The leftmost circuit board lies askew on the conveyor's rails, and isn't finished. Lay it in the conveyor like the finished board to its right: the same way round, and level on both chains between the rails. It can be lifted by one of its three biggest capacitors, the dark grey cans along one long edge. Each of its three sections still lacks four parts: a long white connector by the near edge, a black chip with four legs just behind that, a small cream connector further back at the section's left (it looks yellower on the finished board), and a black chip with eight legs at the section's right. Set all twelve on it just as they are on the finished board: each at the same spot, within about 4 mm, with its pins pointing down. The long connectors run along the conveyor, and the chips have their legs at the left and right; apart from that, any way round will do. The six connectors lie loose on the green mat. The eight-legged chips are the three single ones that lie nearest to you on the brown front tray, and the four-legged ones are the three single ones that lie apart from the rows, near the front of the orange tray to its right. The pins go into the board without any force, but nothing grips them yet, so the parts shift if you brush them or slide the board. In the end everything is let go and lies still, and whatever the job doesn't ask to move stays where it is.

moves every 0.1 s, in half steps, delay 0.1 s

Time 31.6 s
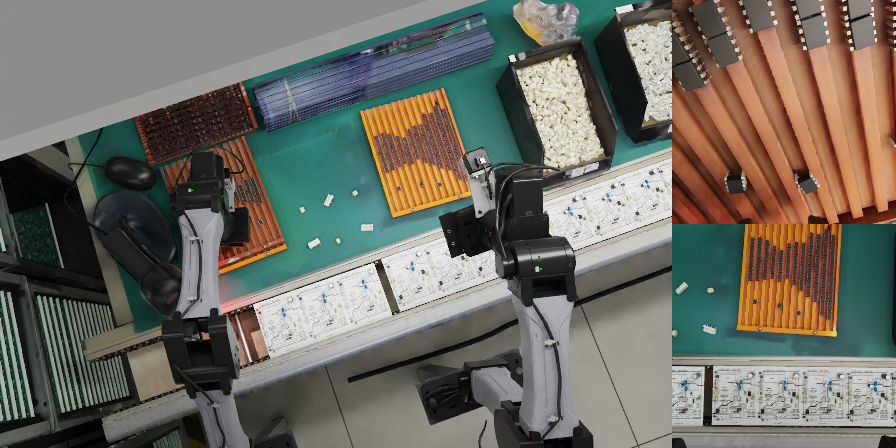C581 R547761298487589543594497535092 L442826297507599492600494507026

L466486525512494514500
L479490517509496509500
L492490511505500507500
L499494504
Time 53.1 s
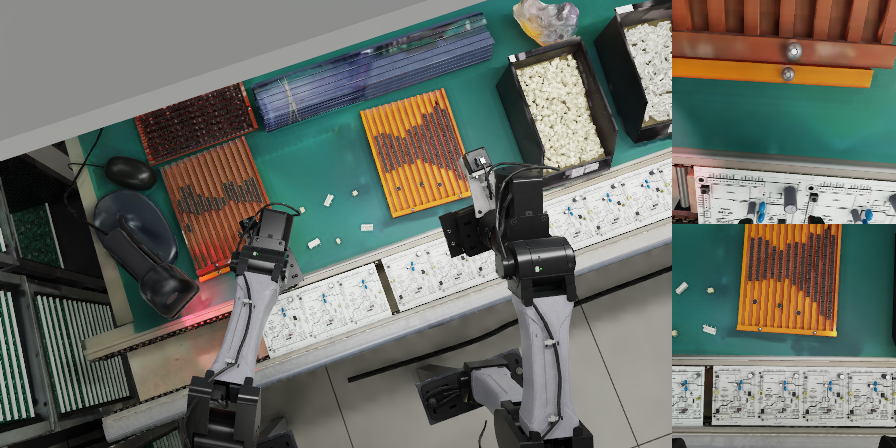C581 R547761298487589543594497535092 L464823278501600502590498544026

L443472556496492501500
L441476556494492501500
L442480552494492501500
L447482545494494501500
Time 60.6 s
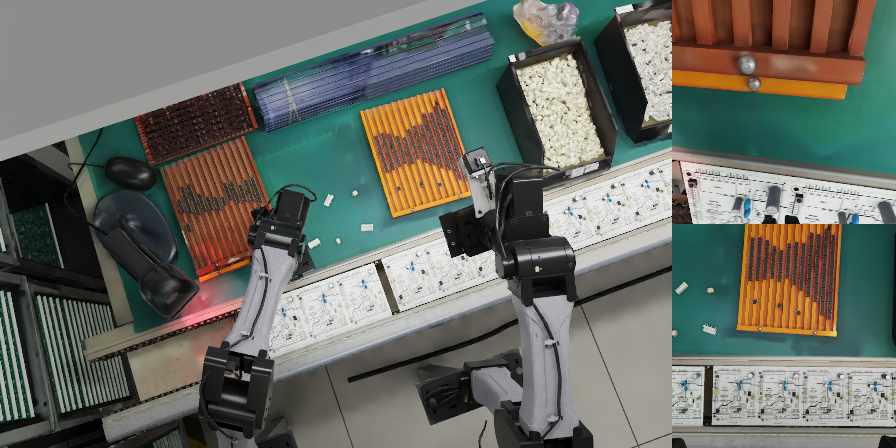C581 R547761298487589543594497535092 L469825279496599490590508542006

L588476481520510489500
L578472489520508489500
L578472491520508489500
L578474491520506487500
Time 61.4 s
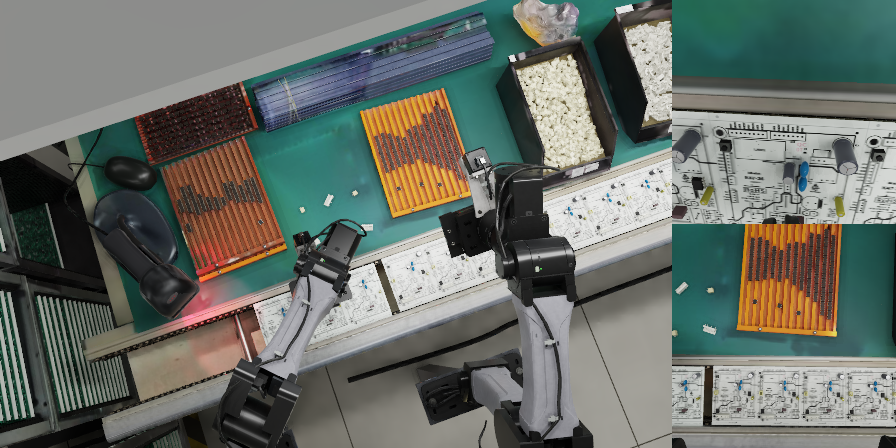C581 R547761298487589543594497535092 L486830268494600493594508534006

L549486507516502486500
L542486514516502486500
L536486519514502486500
L531488521514502486500
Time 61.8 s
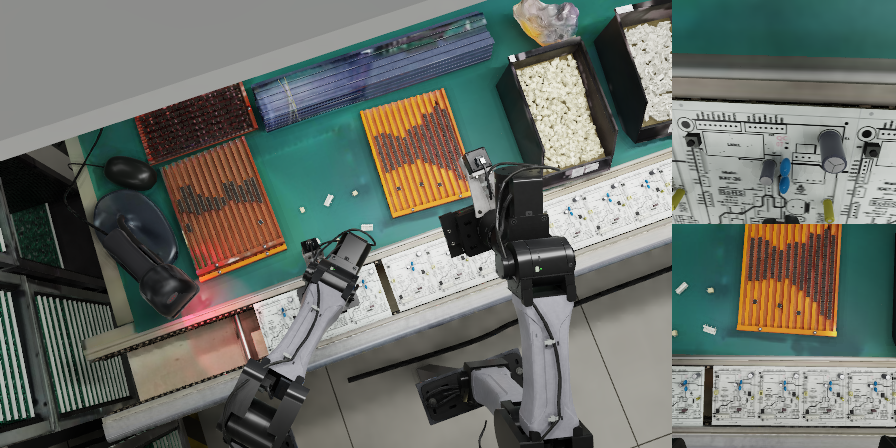C581 R547761298487589543594497535092 L488834266495600494594507534006

L530490519512502488500
L530492517512502488500
L530494517510502487500
L528498516510502489500
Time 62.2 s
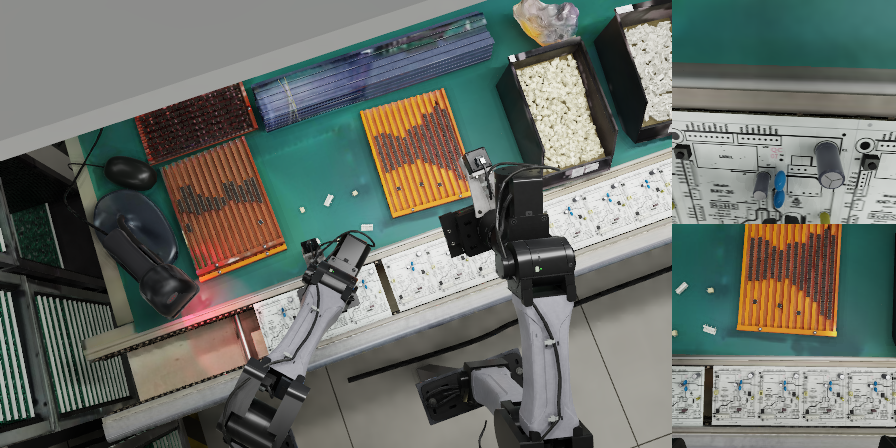C581 R547761298487589543594497535092 L489835266495600496594506535006

L528494516510504489500
L528492516508504489500
L528490514507504491500
L526488514507504491500
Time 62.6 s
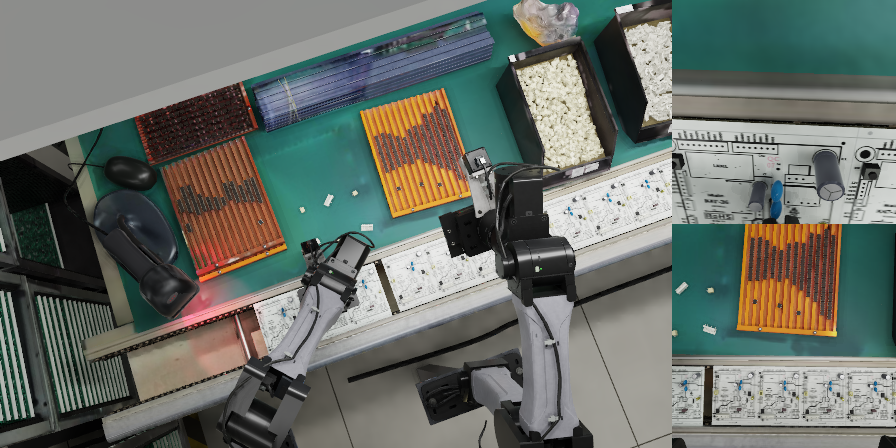C581 R547761298487589543594497535092 L489836266496600497593505535006

L527488512505504491500
L527488512505504491500
L525488510505504491500
L521488511505502493500
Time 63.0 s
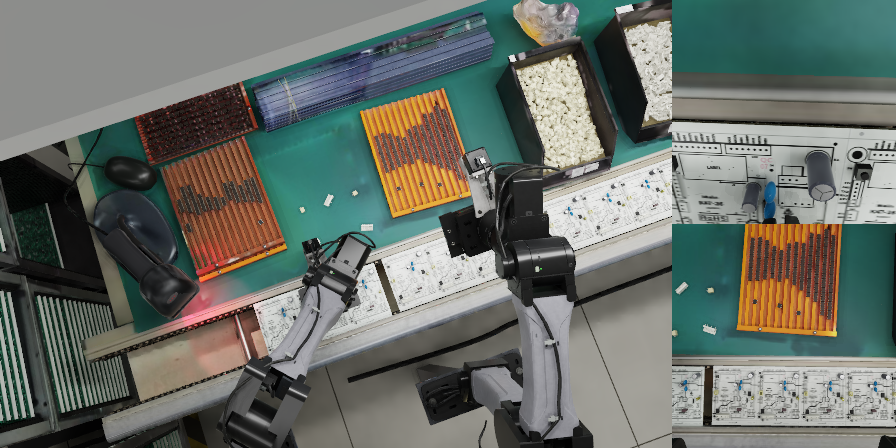C581 R547761298487589543594497535092 L490836267497600498594504535006

L517488509503502492500
L513488508503500494500
L509488509
L507490509
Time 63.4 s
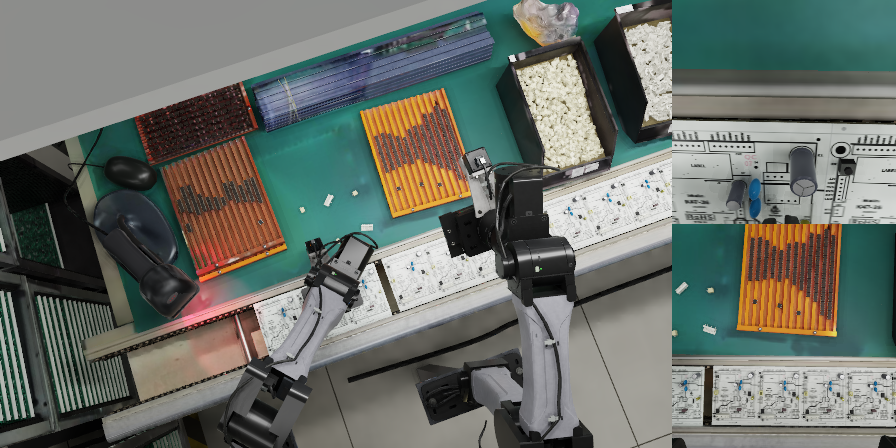C581 R547761298487589543594497535092 L491836267498600499594502534006

L505492507
L502494502
L500496502
hold
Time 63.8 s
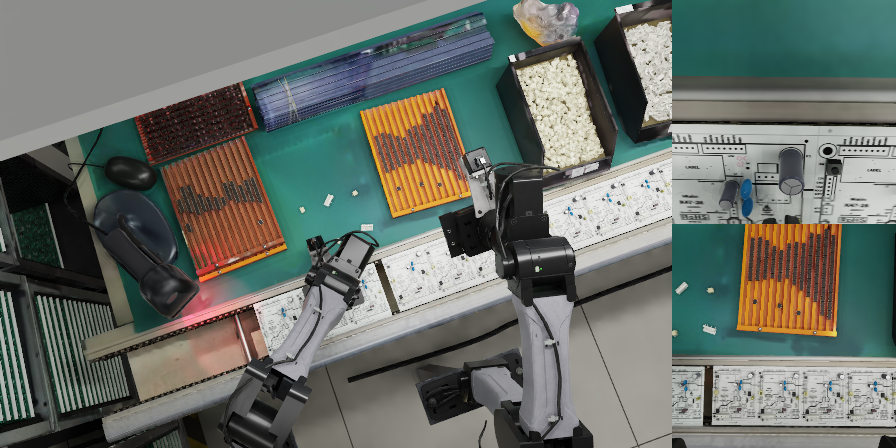C581 R547761298487589543594497535092 L492836268499600500594501534006

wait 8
L502502500
L502508498
L502514498
L503520496
L501524494
L499524490
L496524487
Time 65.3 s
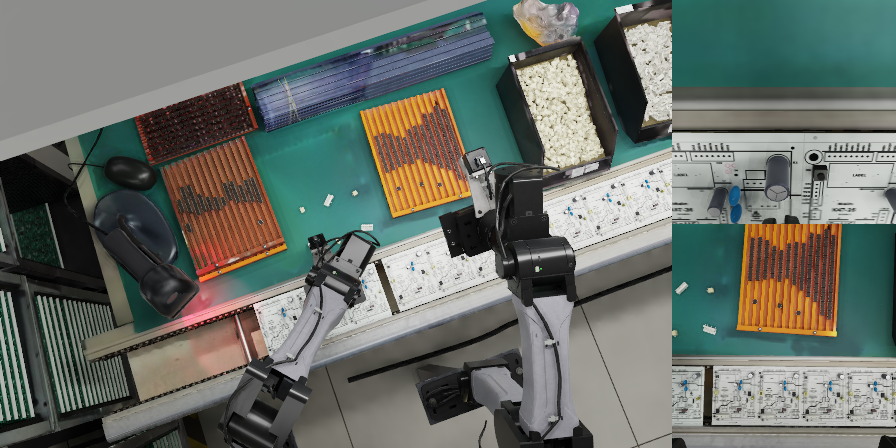C581 R547761298487589543594497535092 L493836270501600502594499534006

L492524483493500503500
L492524483493500503500
L490524482493500503500
L490524482493500503500
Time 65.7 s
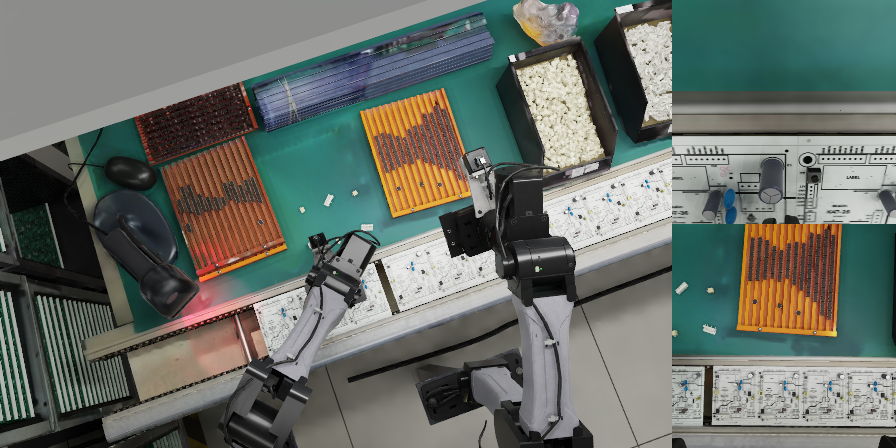C581 R547761298487589543594497535092 L493836270501600503594498534006

L492522483493500503500
L496516489
L497512493
L499510496
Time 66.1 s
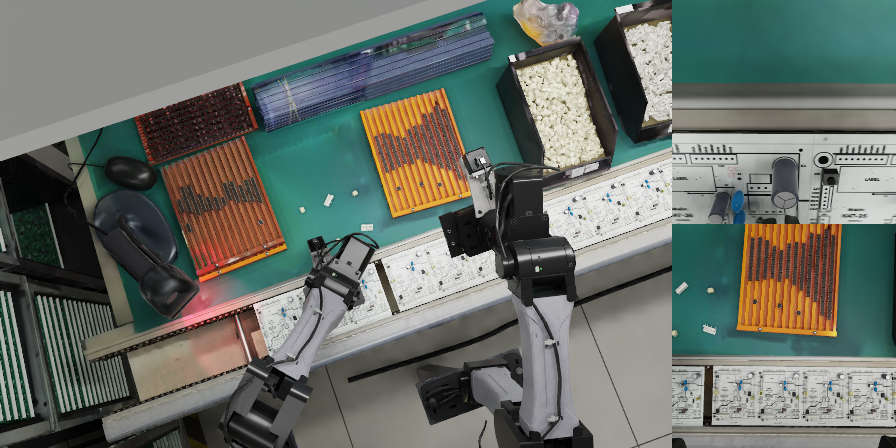C581 R547761298487589543594497535092 L492837269500600502594499534006

L499510496
L499510496
L499506496
L498504498
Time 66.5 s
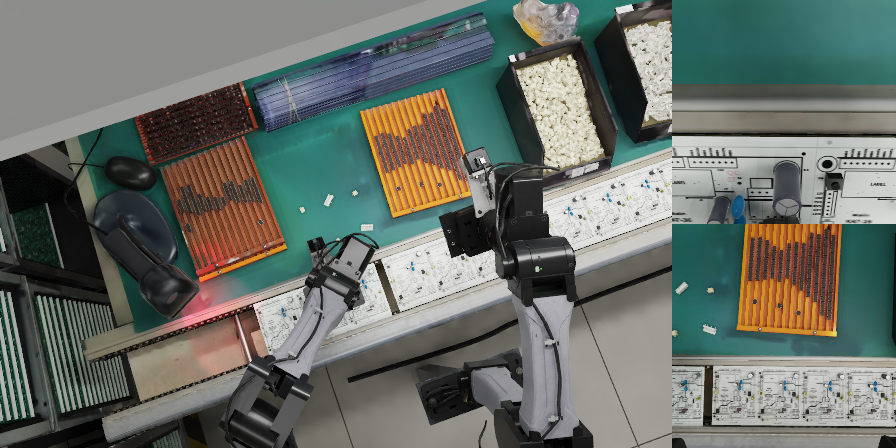C581 R547761298487589543594497535092 L492838268500600501594500534006

hold
hold
L500500500500500500514
L500500500500500500511
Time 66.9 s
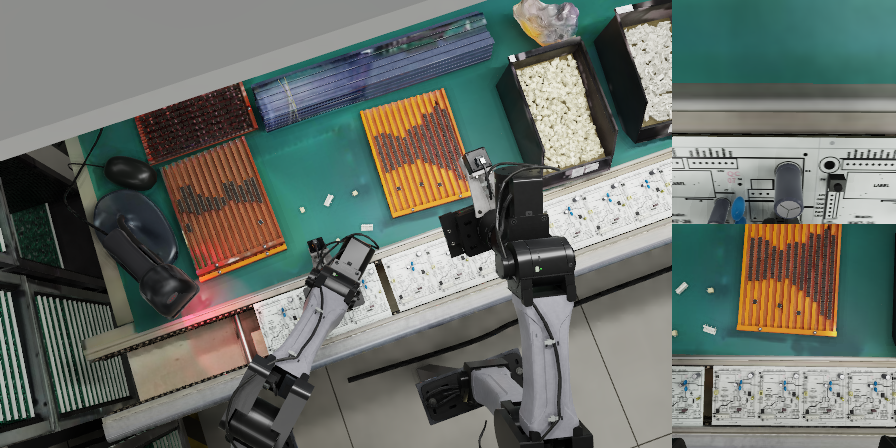C581 R547761298487589543594497535092 L492838268500600500594500534007

L500500500500500500506
hold
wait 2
L499450506
L499402510
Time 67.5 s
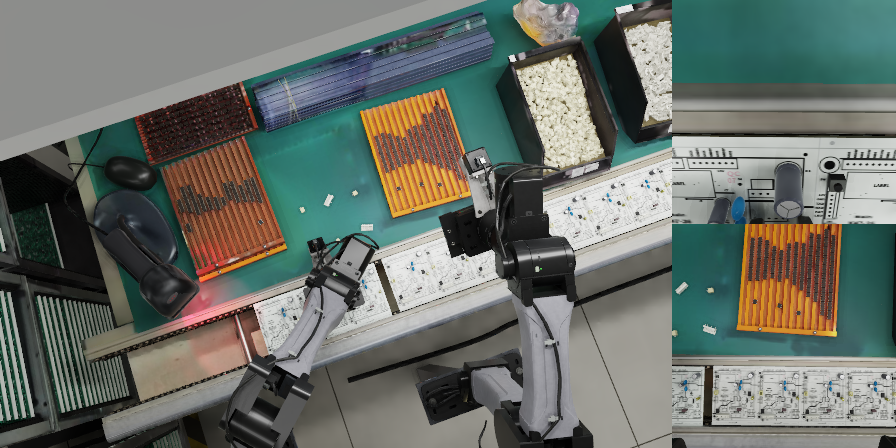C581 R547761298487589543594497535092 L492838268500600500594500534016

L490394539500494500500
L480400566502488498500
L468426564500486500500
L441458558495482503511
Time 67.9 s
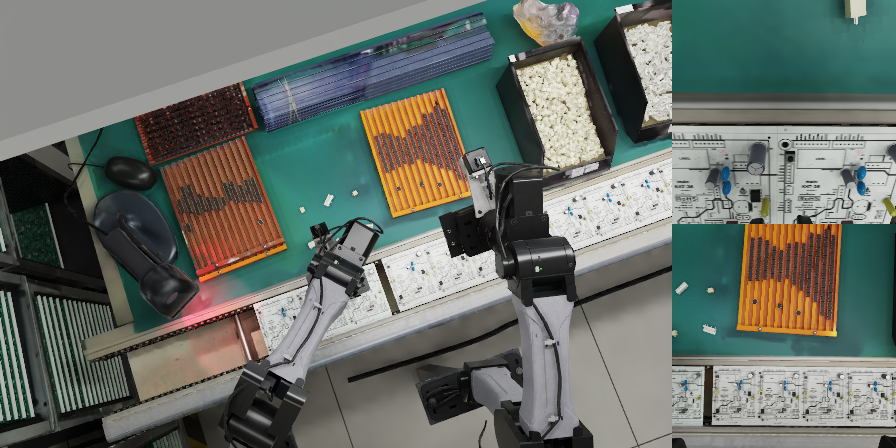C581 R547761298487589543594497535092 L494826276502600503593497536016

L430484548489482506511
L424488551491482505506
L444482540495488503500
L441476542498490502500
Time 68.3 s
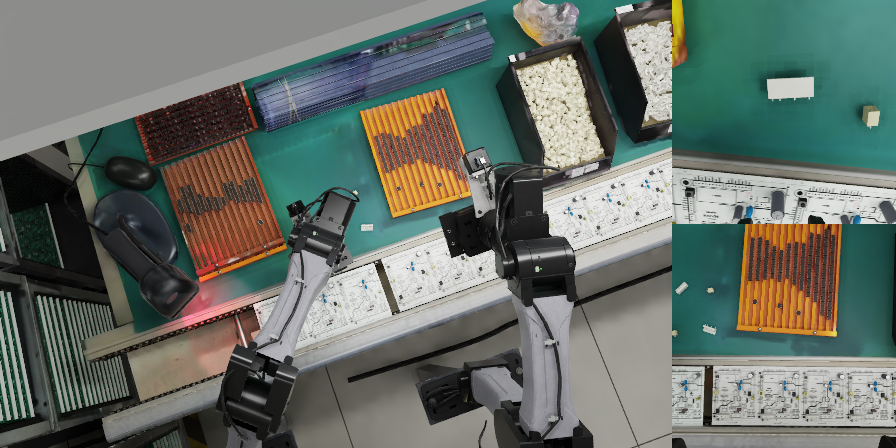C581 R547761298487589543594497535092 L485825285501600501588498547027

L439474546498490502500
L431474557498488502500
L437478543496490501500
L434480537495490503500
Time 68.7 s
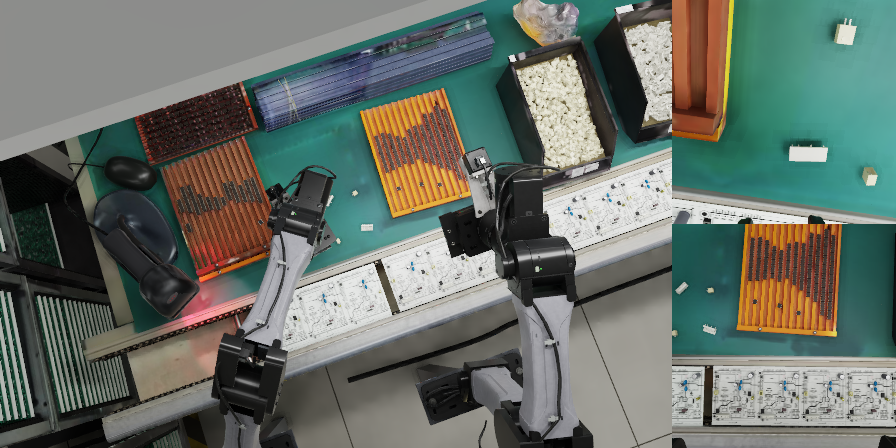C581 R547761298487589543594497535092 L478824294501600502584498554027

L434480535495490503500
L429478542496488501500
L437482529496490501500
L441486520495492503500
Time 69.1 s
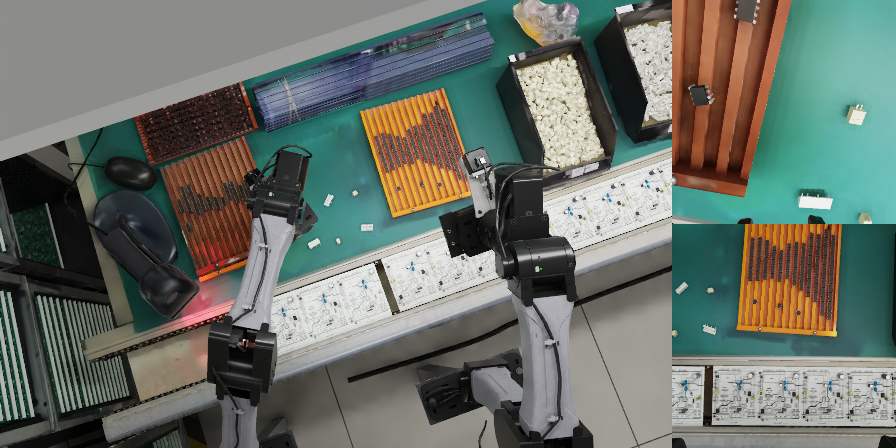C581 R547761298487589543594497535092 L469823302501600502580498560027

L450490511493494503500
L451490515496496501500
L451490515496496501500
L459488504
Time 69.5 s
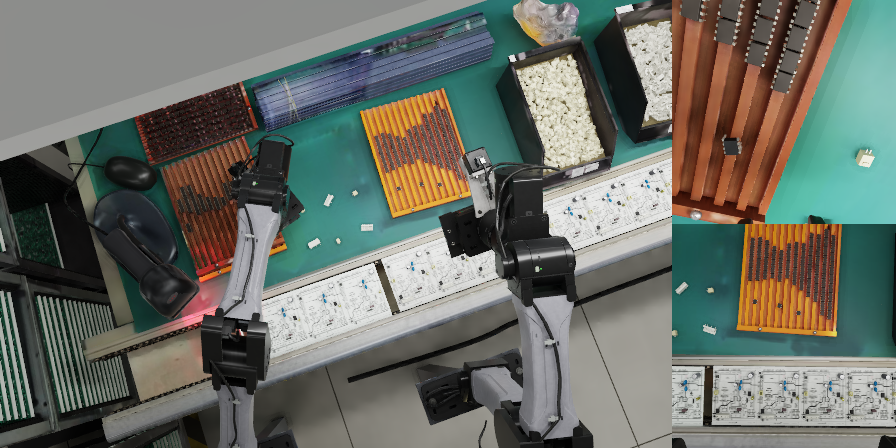C581 R547761298487589543594497535092 L464823305501600501577498564027

L465490501
L472494498
L470496500
L465498501498500502500
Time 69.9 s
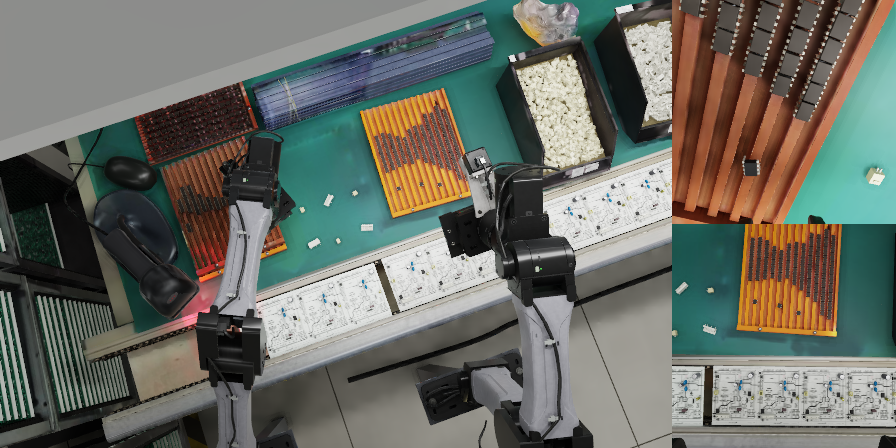C581 R547761298487589543594497535092 L460824306501600501576499566027

L465498501
L465498503
L471498502
L477498503
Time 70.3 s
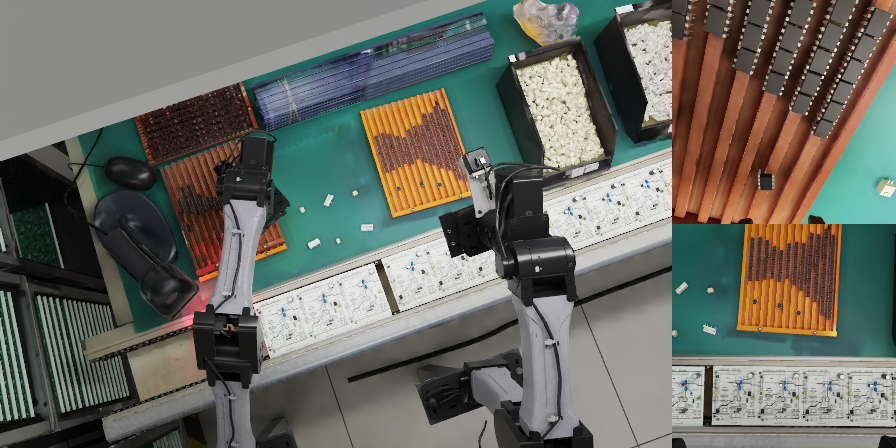C581 R547761298487589543594497535092 L458824306501600500575499566027

L480498501
L482498501
L481496503
L481496503
L484496502
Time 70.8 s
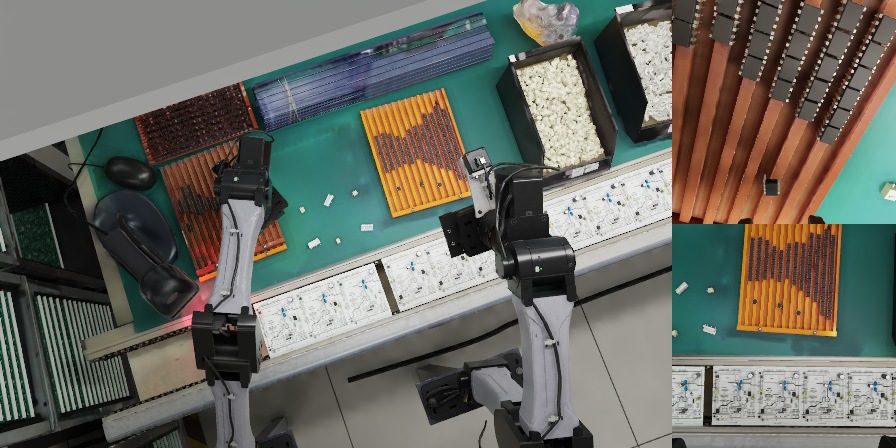C581 R547761298487589543594497535092 L457825306501600500575500566027

L490494502
L495490503
L500492502
L500496498
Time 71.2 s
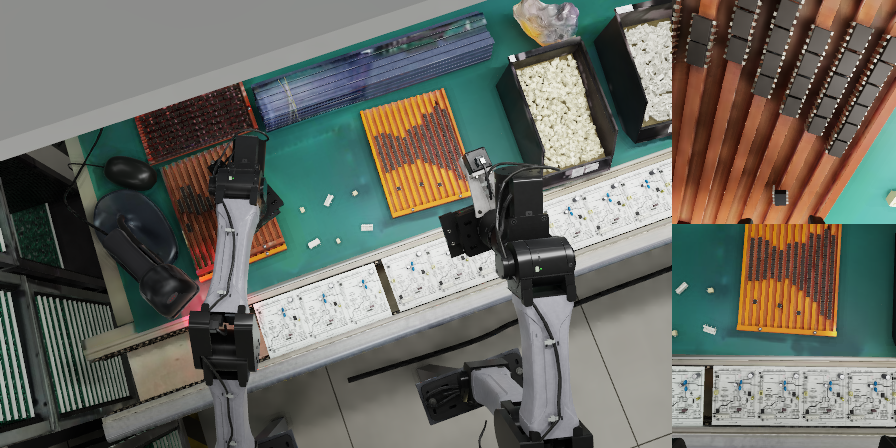C581 R547761298487589543594497535092 L455824307501600500575499566027

L501500494
L501502494
L501502496
hold
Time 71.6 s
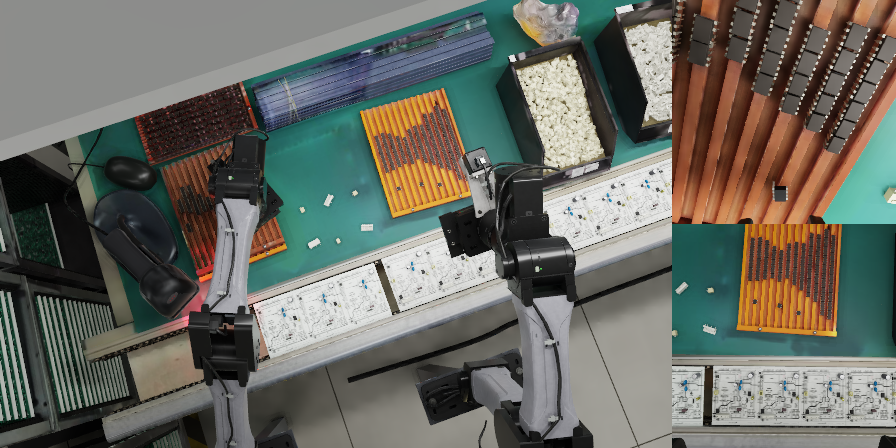C581 R547761298487589543594497535092 L455824307501600500576499566027

hold
L498510500
L498518502
L498524502
L498524502
L498526502
L497528506
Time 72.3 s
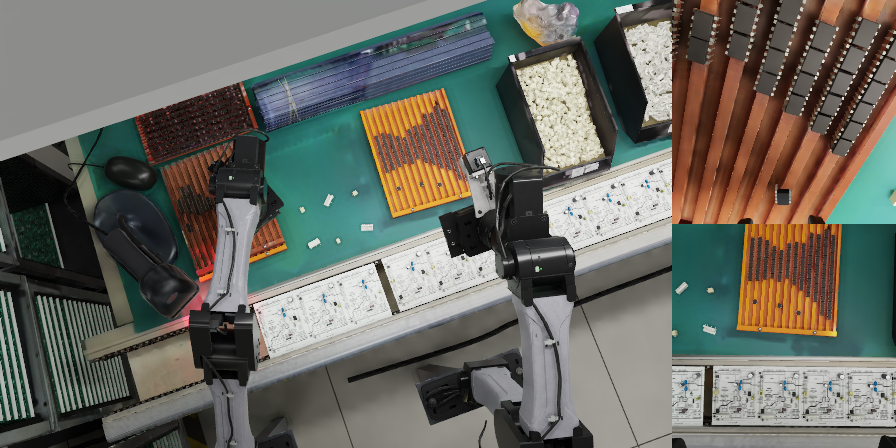C581 R547761298487589543594497535092 L455825306501600499576500566027

L497532506
L499532508
L499528508
L499520510
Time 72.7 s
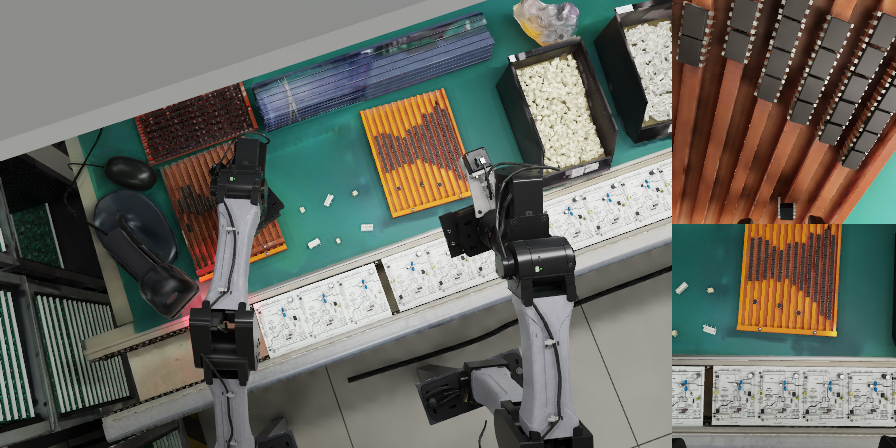C581 R547761298487589543594497535092 L455828306501600498576501566027

L499514510
L499514508
L499514506
L499514506
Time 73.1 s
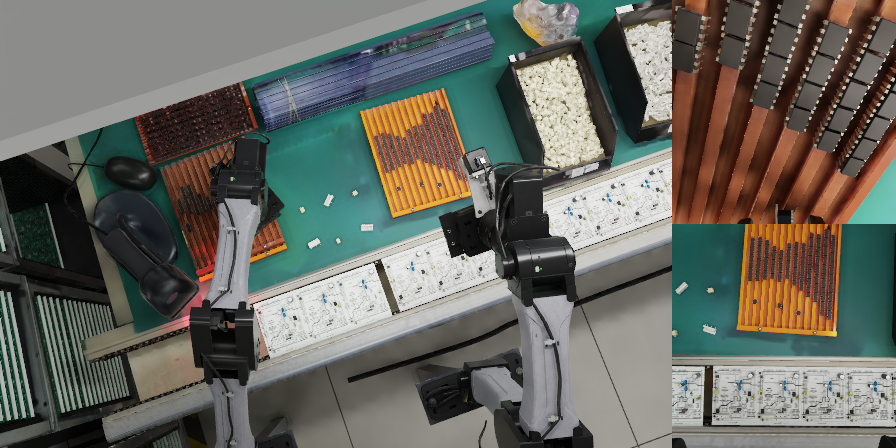C581 R547761298487589543594497535092 L455828306501600498576500566027

L499510506
L499506506
L499502504
hold
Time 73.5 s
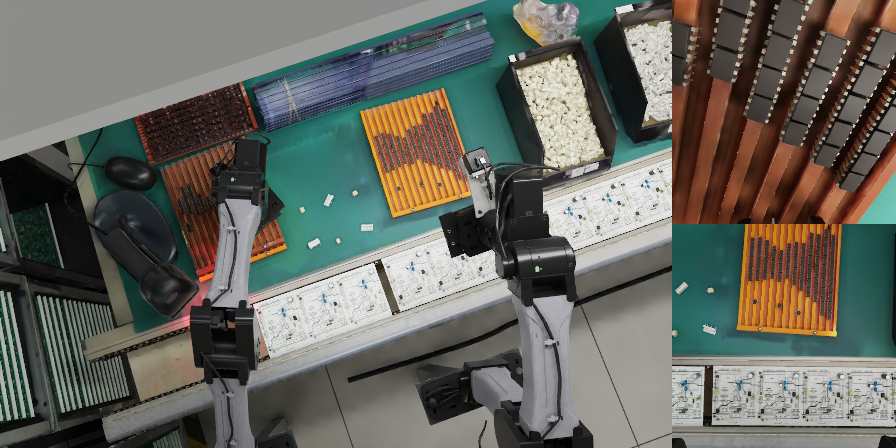C581 R547761298487589543594497535092 L455830307500600500576500566027

hold
hold
L500502498500500500495
L500502498500500500495
L498502498500500500492
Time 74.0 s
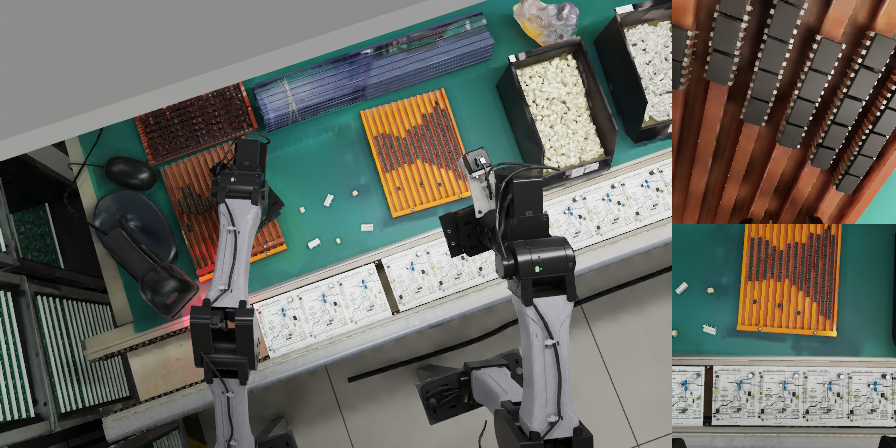C581 R547761298487589543594497535092 L455830307501600500576499565024

L499502496500500502492
L497502493498500502492
L495502491498500502493
L493502491496500501494
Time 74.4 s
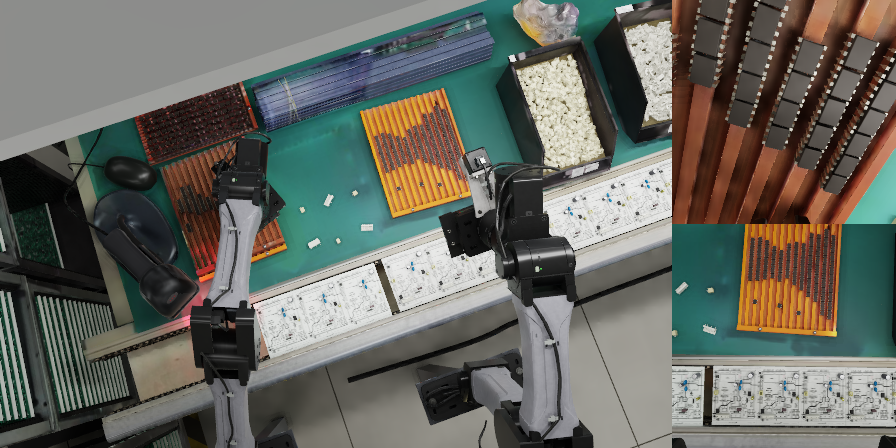C581 R547761298487589543594497535092 L456830308501600502576498565013

L494502489495500503495
L492502489495500503495
L494502489495500503495
L494502487495500503495
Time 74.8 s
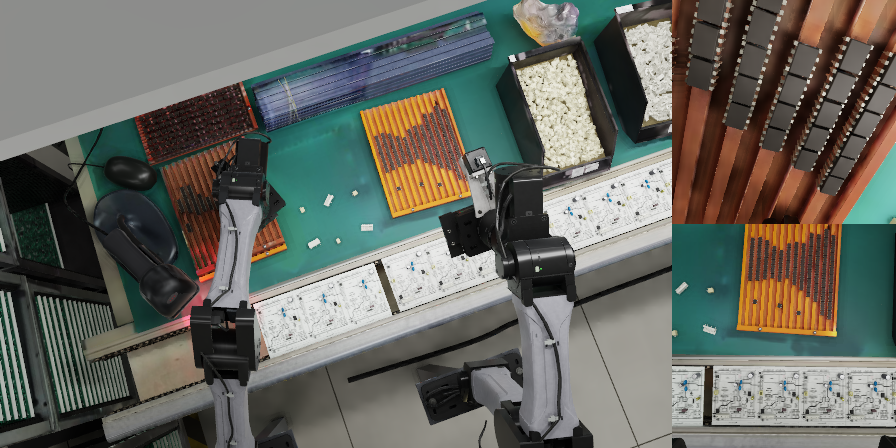C581 R547761298487589543594497535092 L456830308501600503576497565005

L494502489
L493452491493500503506
L493402493493500503500
L519392483496504501500
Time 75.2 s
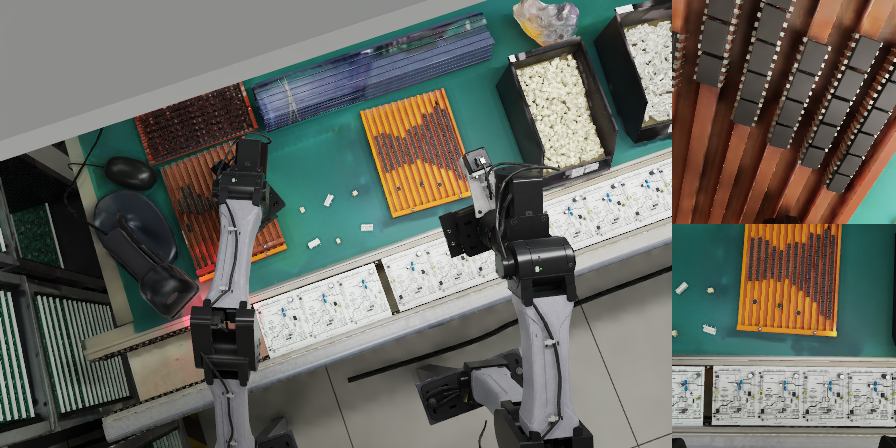C581 R547761298487589543594497535092 L455828308500600501576499565006

L547400471500508498500
L567428443494510497500
L563434455499510496500
L572432462507510495500
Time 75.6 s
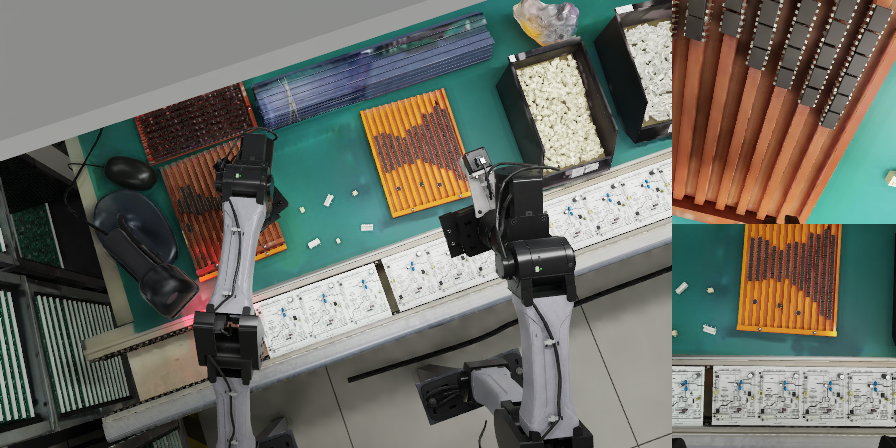C581 R547761298487589543594497535092 L459822304498600496578504563006

L576440465511510496500
L585450460511510494500
L571452486515508494500
L574454493519508493500
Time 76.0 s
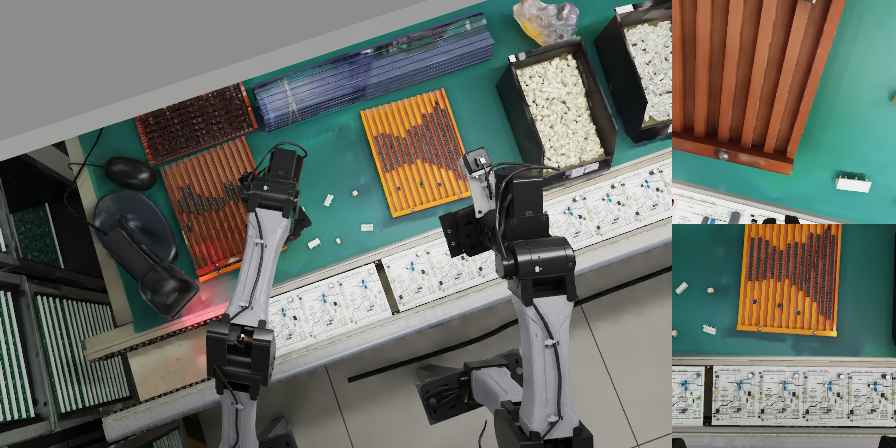C581 R547761298487589543594497535092 L469821295497600491583507556006

L576458491520506491500
L584460478518508490500
L572454492520506491500
L578454493520508489500
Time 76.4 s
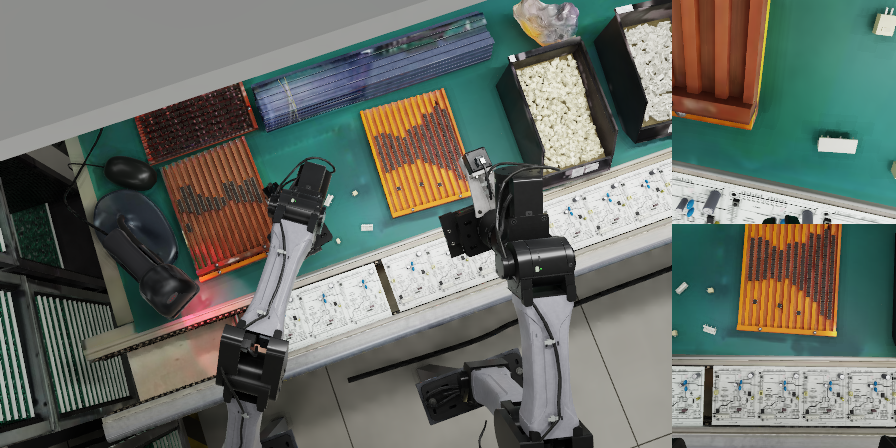C581 R547761298487589543594497535092 L478822290496600491586508550006

L578458489520508489500
L588462479516510488500
L576458489516506488500
L580458490518506488500
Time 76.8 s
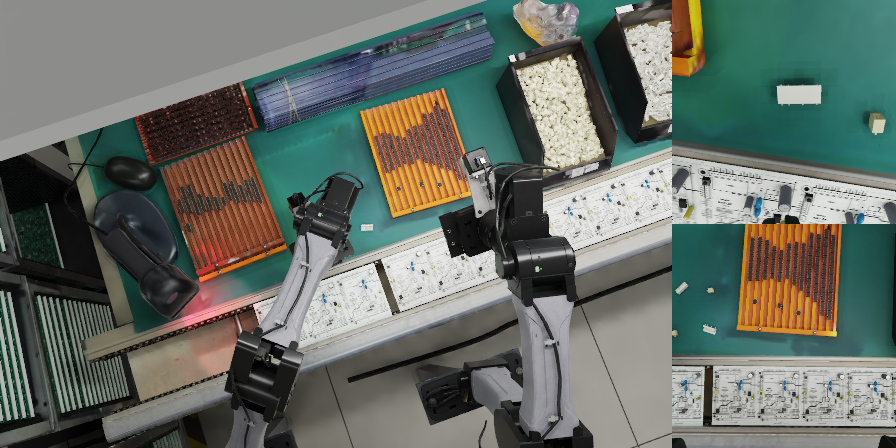C581 R547761298487589543594497535092 L487824285495600492589508544006

L581460486516506488500
L589466475514508488500
L597478474514510488500
L593490475514510486500
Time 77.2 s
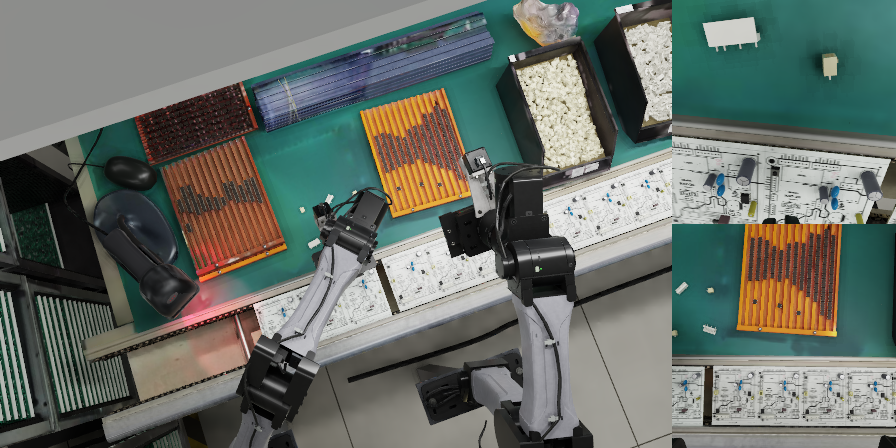C581 R547761298487589543594497535092 L497825280495600493592508539006

L579494483514506486500
L566498494514502486500
L558496505514500486500
L551496508514498486500
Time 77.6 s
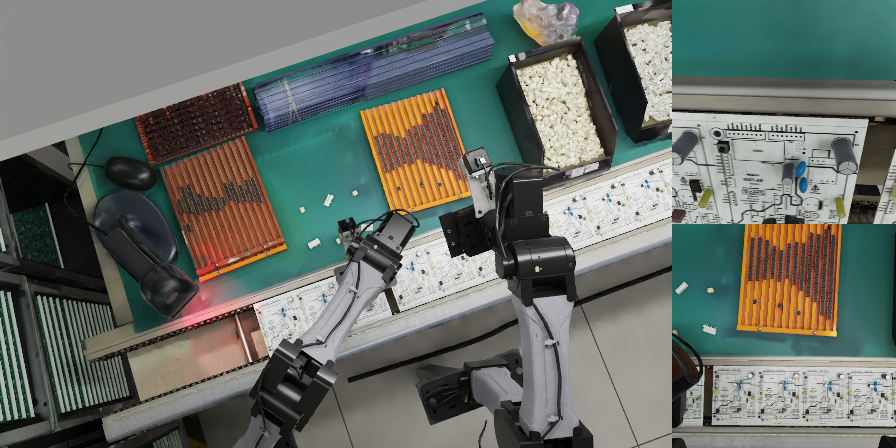C581 R547761298487589543594497535092 L506831275494600494594507533006

L546496507512498486500
L540494506510498487500
L535492509508498489500
L533490511508498489500
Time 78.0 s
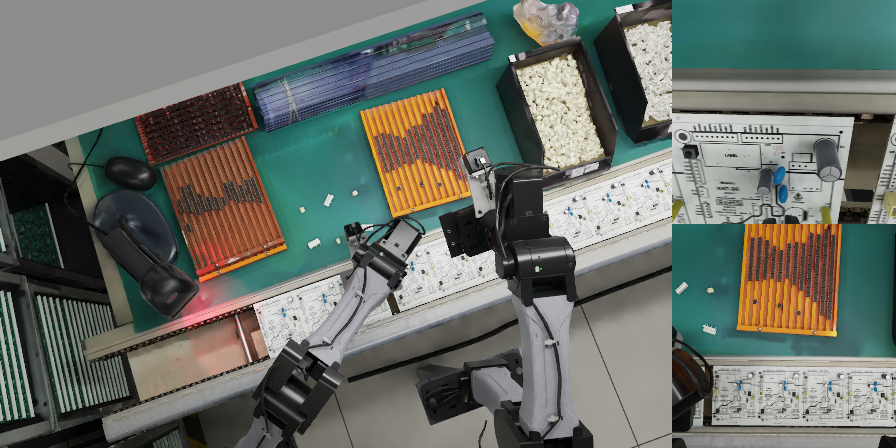C581 R547761298487589543594497535092 L509834274496600497594505533006

L529496510508498489500
L527500508505498491500
L525500506505498491500
L527498508505498491500
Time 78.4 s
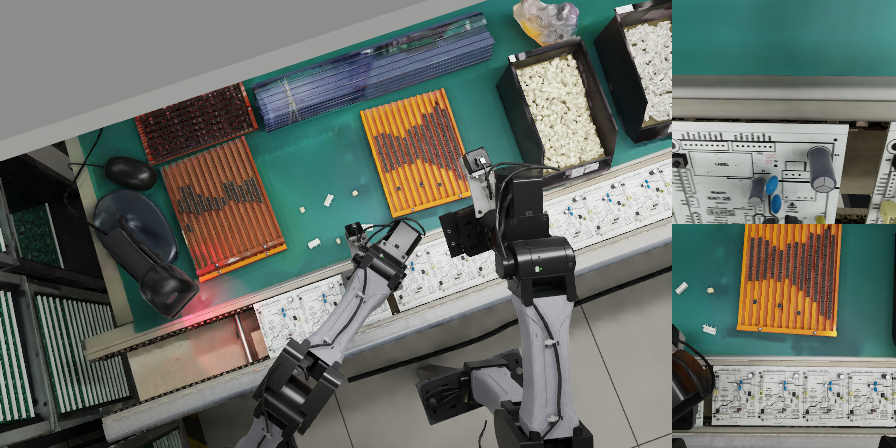C581 R547761298487589543594497535092 L509835274497600498594504533006

L527498506503498492500
L527494506503498492500
L527492506503498492500
L527490506503500492500
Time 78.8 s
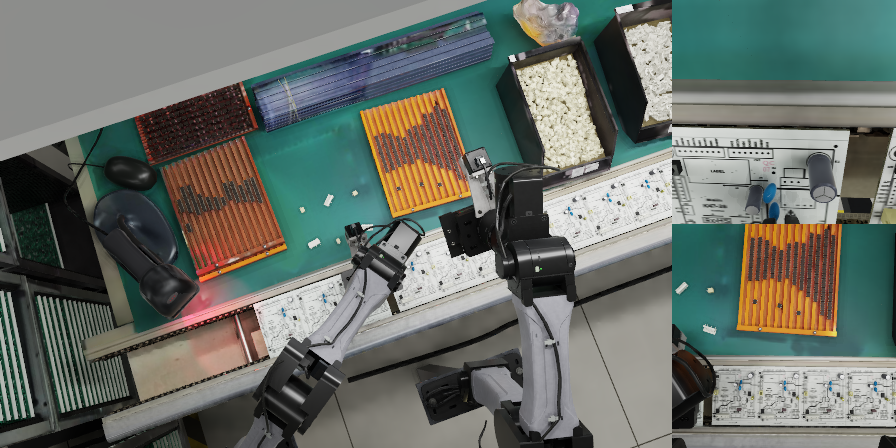C581 R547761298487589543594497535092 L509836274497600498594504533006

L527490506503500492500
L527490506503500492500
L525490508503498492500
L521488509503498492500
L515488510503498492500
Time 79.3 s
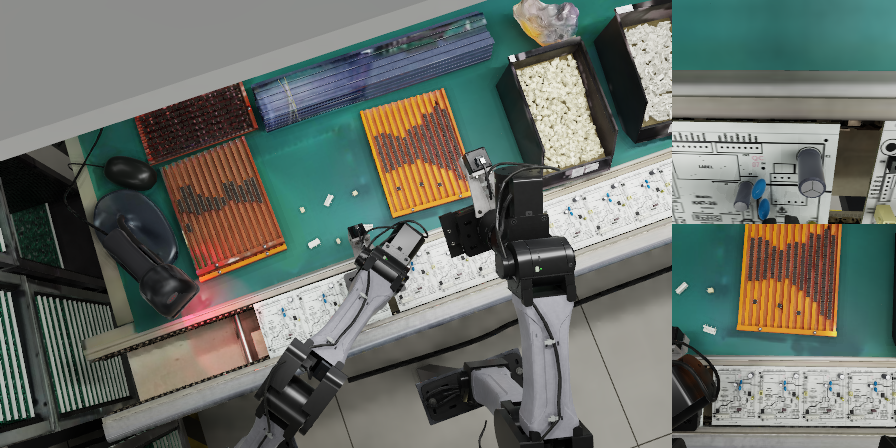C581 R547761298487589543594497535092 L511836274497600499594503533006

L511492506503500494500
L506494503
L504494501
L502494500
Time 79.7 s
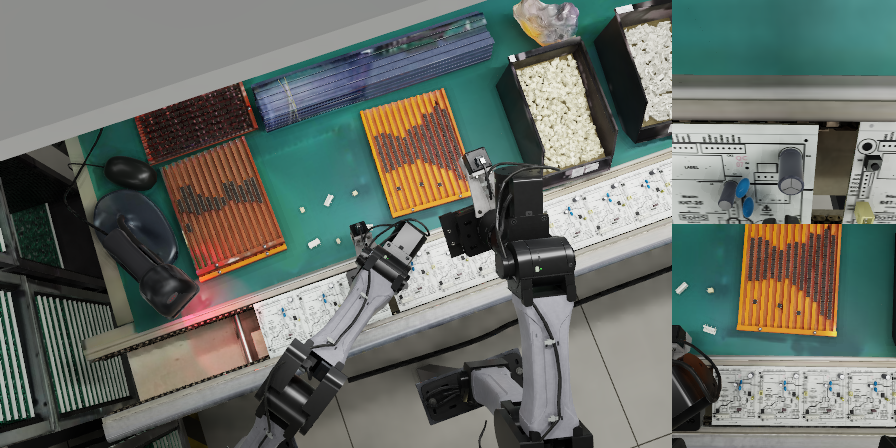C581 R547761298487589543594497535092 L512836275499600500594501534006

L502494500
L502494500
L500496502
L500496502
L500496502
L500496500
L500496500
L500496500
L500496500
L500502500
L500508500
L500514498
L499520496
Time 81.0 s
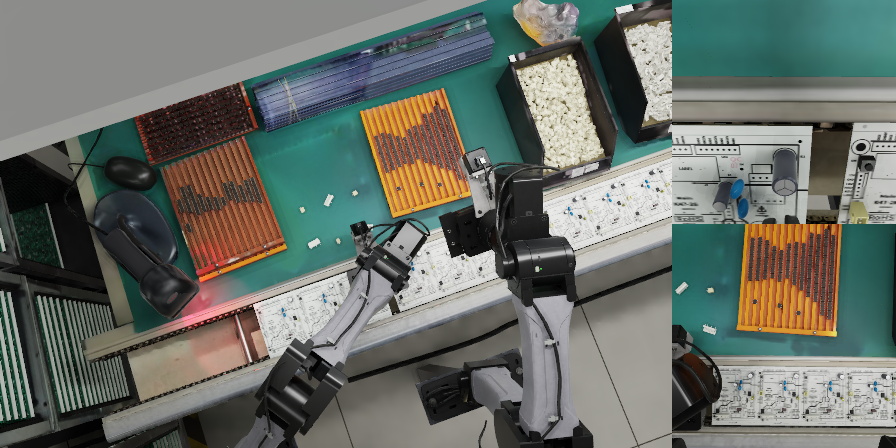C581 R547761298487589543594497535092 L513836276500600501594499534006

L497524493
L494524489
L490524486495500503500
L490522484493500503500
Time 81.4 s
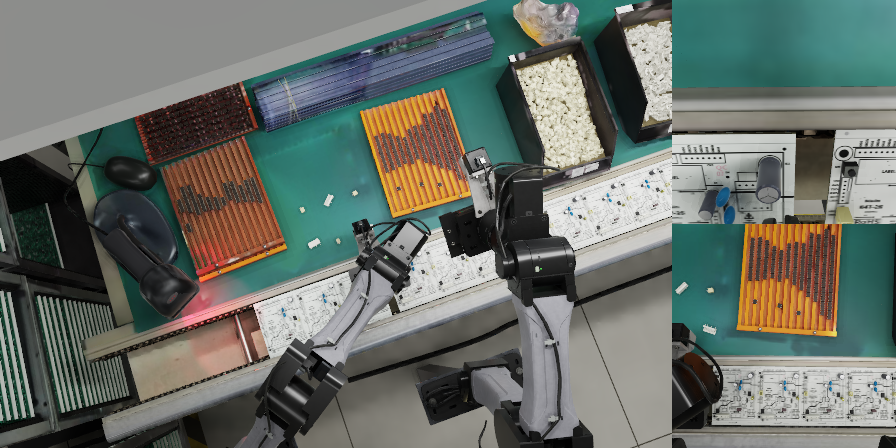C581 R547761298487589543594497535092 L514836277502600503594497534006

L490520484493500503500
L490520486493500503500
L490520486493500505500
L490518486495500503500
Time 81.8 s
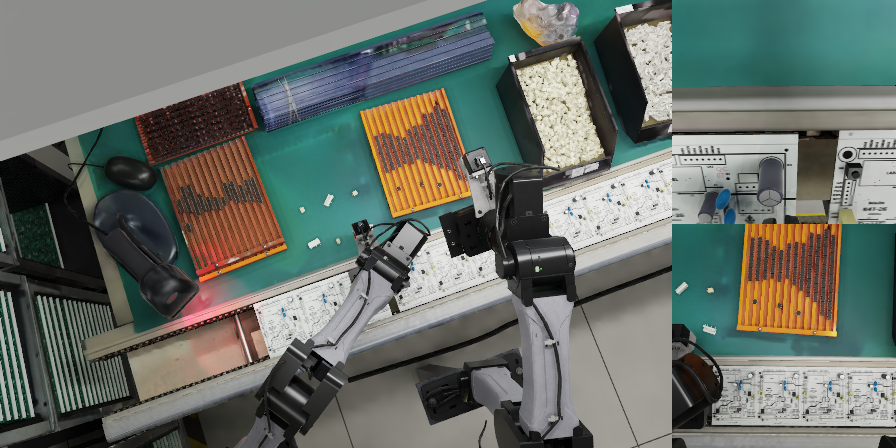C581 R547761298487589543594497535092 L513837276502600502594497534006

L491514491
L493512493
hold
hold
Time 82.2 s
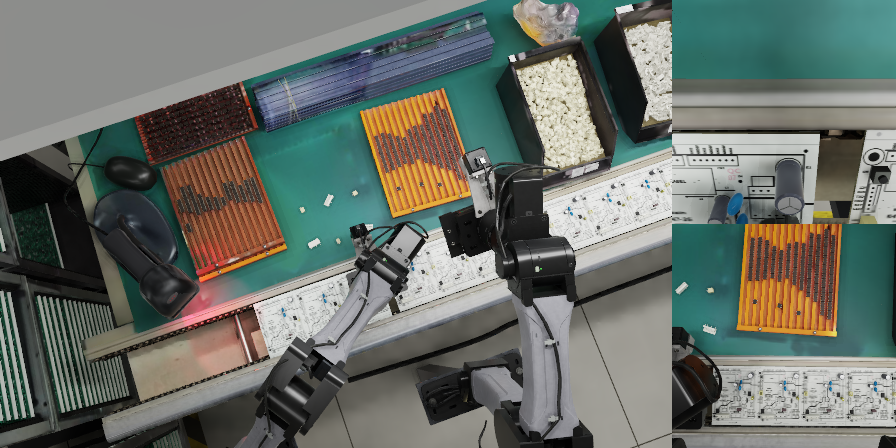C581 R547761298487589543594497535092 L512838275501600501594499534006

hold
L500502500500500500514
L500502502500500500511
L500502500500500500506
hold
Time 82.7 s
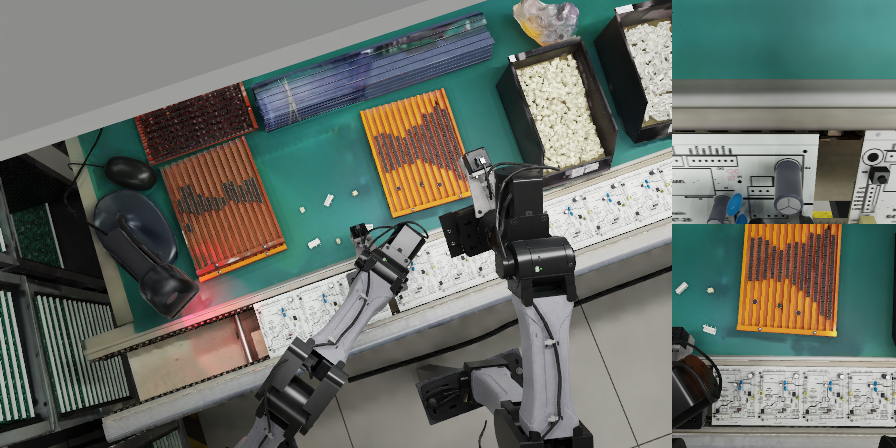C581 R547761298487589543594497535092 L512838275501600501594499534017

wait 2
L500472502
L499442506
L499414510
L499412510
L470420485
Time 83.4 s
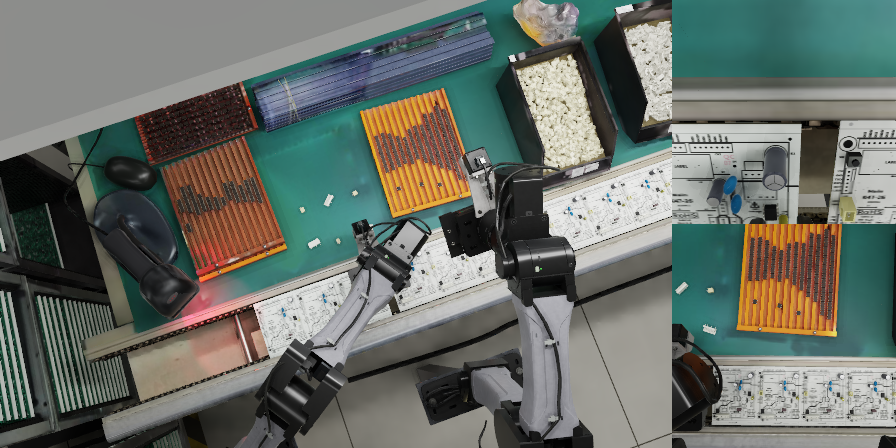C581 R547761298487589543594497535092 L514833277501600502594498534016

L441432461497498504500
L423428446
L435432462
L432444468504498503514
